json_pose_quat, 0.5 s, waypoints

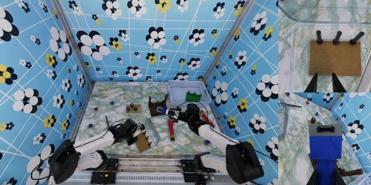R 305 -120 167, 52 78 -36, 79 -28 54, 26. L 161 93 63, 21 -45 -87, -90 -44 1, 22. Camera -124 65 896, 64 1 -77, 1 -100 0
{"right": {"position": [0.305, -0.120, 0.167], "rotation": [0.105, -0.576, -0.589, -0.558], "gripper": 0.026}, "left": {"position": [0.161, 0.093, 0.063], "rotation": [0.140, 0.819, -0.511, 0.219], "gripper": 0.022}}

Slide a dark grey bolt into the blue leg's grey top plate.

{"right": {"rotation": [0.105, -0.575, -0.589, -0.558], "gripper": 0.000}, "left": {"position": [0.189, 0.057, 0.076], "rotation": [0.221, 0.765, -0.497, 0.346]}}
